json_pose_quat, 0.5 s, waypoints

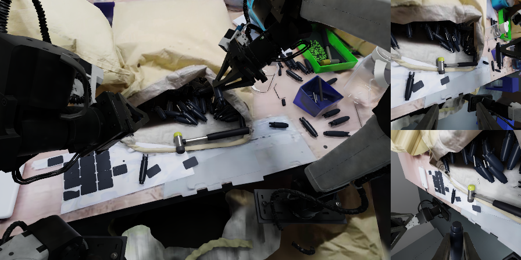R 259 -115 189, -2 73 -68, 0 -68 -73, 16. L 167 79 219, 44 -56 -70, -4 -80 60, 46. Camera -83 16 553, 53 -12 -84, -20 -98 1
{"right": {"position": [0.259, -0.115, 0.189], "rotation": [0.399, -0.917, -0.003, 0.009], "gripper": 0.016}, "left": {"position": [0.167, 0.079, 0.219], "rotation": [0.315, 0.921, 0.053, 0.222], "gripper": 0.046}}

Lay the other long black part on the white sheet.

{"right": {"position": [0.248, -0.055, 0.193], "rotation": [0.465, -0.885, 0.005, -0.012], "gripper": 0.000}, "left": {"position": [0.176, 0.048, 0.205], "rotation": [0.365, 0.897, 0.088, 0.233], "gripper": 0.045}}
